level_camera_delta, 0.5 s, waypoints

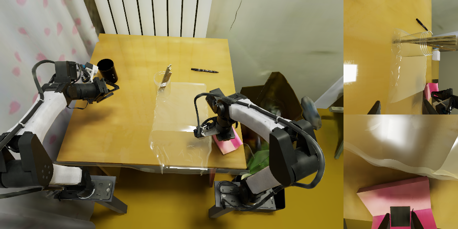R 208 785 363, 11 99 2, -16 -1 99, 22. L -234 654 503, 66 57 49, 65 -76 0, 43. Camera 841, 0 86 51, 100 0 0

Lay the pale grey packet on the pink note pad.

R515519496498489497496 L500500500500500500501
